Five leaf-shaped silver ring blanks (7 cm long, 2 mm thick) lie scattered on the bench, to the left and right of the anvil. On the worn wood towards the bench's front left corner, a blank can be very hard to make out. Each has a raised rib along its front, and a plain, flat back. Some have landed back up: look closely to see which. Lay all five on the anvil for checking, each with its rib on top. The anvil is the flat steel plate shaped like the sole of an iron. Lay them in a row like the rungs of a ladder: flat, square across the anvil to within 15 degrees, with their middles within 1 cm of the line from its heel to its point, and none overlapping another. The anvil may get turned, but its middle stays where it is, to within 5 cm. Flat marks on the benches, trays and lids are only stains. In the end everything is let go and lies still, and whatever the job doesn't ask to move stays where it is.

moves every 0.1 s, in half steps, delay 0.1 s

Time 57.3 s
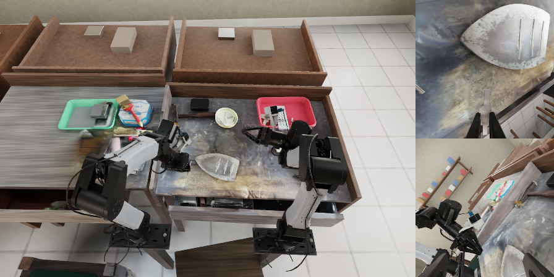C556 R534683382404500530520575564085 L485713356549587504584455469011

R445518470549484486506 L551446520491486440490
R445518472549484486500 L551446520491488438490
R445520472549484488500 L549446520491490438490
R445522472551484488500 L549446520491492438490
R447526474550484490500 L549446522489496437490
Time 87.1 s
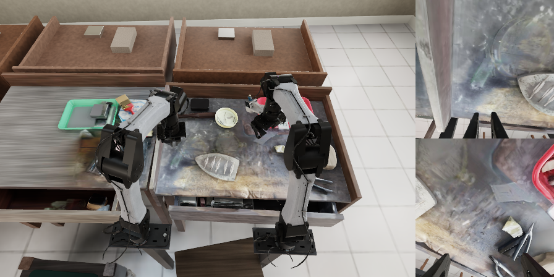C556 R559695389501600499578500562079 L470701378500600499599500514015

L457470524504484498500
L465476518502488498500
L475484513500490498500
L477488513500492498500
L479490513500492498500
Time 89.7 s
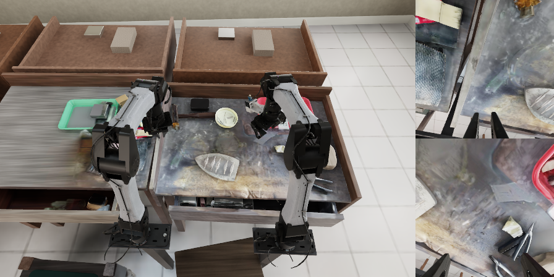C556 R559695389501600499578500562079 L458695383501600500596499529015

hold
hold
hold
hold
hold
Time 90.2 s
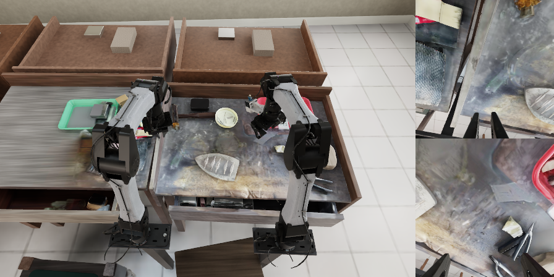C556 R559695389501600499578500562079 L458695383501600500596499529015

done
